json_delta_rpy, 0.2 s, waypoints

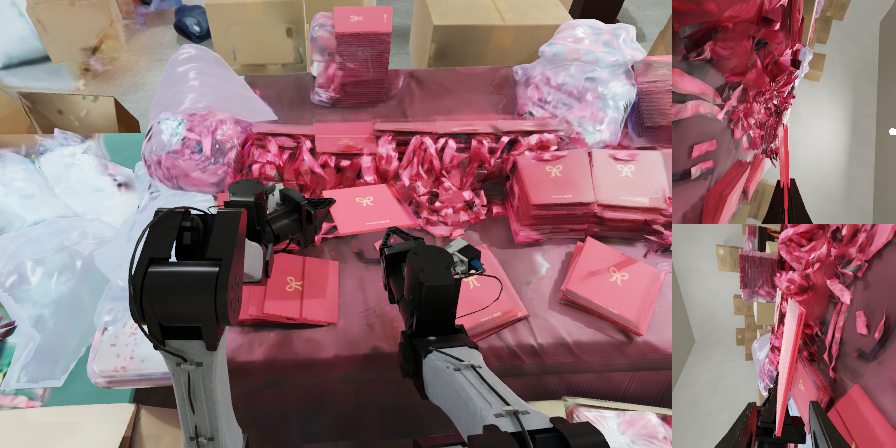R 342 -117 170, 96 8 -25, -24 -13 -96, 38. L 467 -15 135, 60 -78 -17, 25 -2 97, 4. Camera -114 1 749, 65 -3 -76, -5 -100 0

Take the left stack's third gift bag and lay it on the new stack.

{"right": {"position": {"x": 0.0, "y": 0.1, "z": -0.4}, "rotation": {"roll": 0.0, "pitch": 0.1, "yaw": 0.0}, "grip": 0.42}, "left": {"position": {"x": -0.1, "y": -0.1, "z": 0.0}, "grip": 0.00}}
